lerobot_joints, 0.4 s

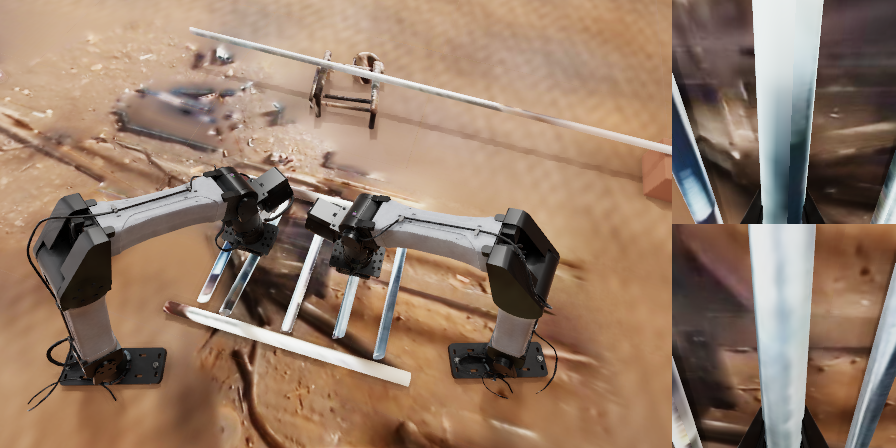R joints 60 108 82 -64 2 76, 182 -102 66, 3 -2 -100, -28 -96 1, 22. L joints -50 112 86 -63 0 -30, 236 115 62, 1 -1 -100, -36 -93 1, 22. Camera -125 -35 864, 47 -3 -88, -2 -100 2
{"right_j1.pos": 59.6, "right_j2.pos": 108.3, "right_j3.pos": 81.8, "right_j4.pos": -63.5, "right_j5.pos": 2.4, "right_j6.pos": 75.6, "right_grip.pos": 23, "left_j1.pos": -50.3, "left_j2.pos": 112.1, "left_j3.pos": 85.8, "left_j4.pos": -62.9, "left_j5.pos": 0.3, "left_j6.pos": -29.6, "left_grip.pos": 23}

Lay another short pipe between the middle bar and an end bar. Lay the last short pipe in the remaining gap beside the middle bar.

{"right_j1.pos": 61.2, "right_j2.pos": 110.3, "right_j3.pos": 83.3, "right_j4.pos": -62.8, "right_j5.pos": 4.9, "right_j6.pos": 78.4, "right_grip.pos": 0, "left_j1.pos": -52.1, "left_j2.pos": 113.6, "left_j3.pos": 87.5, "left_j4.pos": -60.5, "left_j5.pos": -2.1, "left_j6.pos": -34.6, "left_grip.pos": 0}
